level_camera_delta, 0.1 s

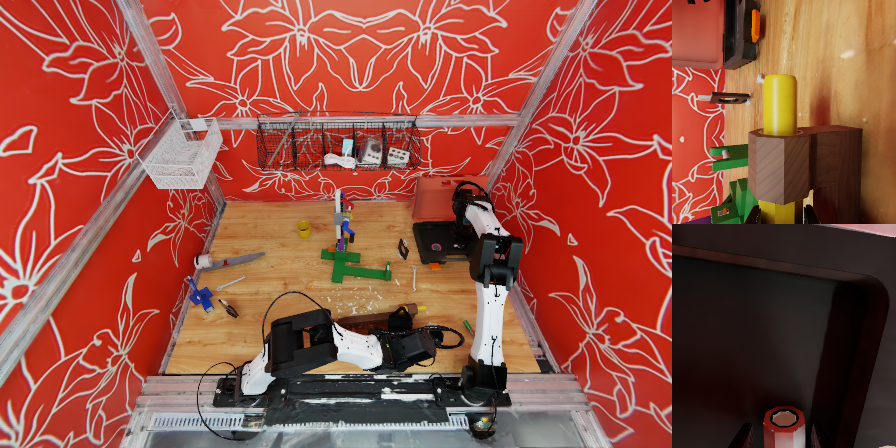R 475 855 632, 25 96 6, 18 2 -98, 31. L 195 823 339, 29 43 85, 6 88 -47, 23. Camera 881, -1 76 65, 100 1 0

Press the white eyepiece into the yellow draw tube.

R500508498498500500499 L500500500500500500490
